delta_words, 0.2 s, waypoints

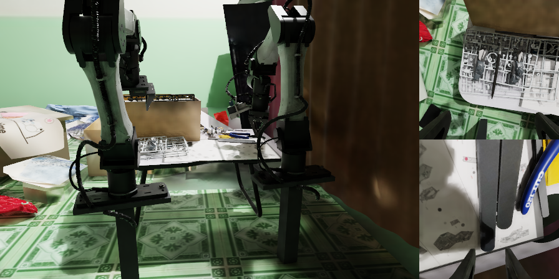R 172 268 1100, -5 100 9, 22 -7 97, 34. L -237 148 923, -13 89 43, 96 0 28, 93. Camera 315, 0 26 97, 100 1 0

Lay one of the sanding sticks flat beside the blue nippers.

R right 9 down 1 near 1 cw 1 tipright 2 open 1 L right 0 open 1
